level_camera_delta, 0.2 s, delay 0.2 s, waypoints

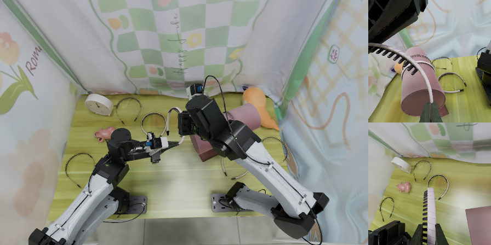R -19 624 339, -49 63 61, 87 40 28, 15. L -44 701 275, 96 15 23, 19 24 -95, 3. Camera 954, -2 89 45, 100 2 0

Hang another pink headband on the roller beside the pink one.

R500500500500500500485 L486499499501500500529
